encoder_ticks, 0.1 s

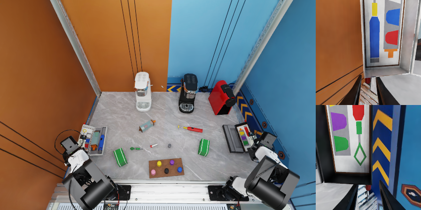R joints -41 73 32 -14 16 -48, 195 -537 56, 23 -56 -80, -2 -82 57, 45. L joints 47 69 29 -15 -12 53, 169 547 56, 22 56 -80, 4 -83 -56, 31. Camera -123 59 877, 64 1 -76, 1 -100 0
1584,2882,2412,1889,2229,1499,45,2587,2834,2383,1883,1907,2646,31

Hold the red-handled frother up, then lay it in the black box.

1637,2793,2447,1747,2250,1570,46,2538,2728,2420,1728,1896,2608,32
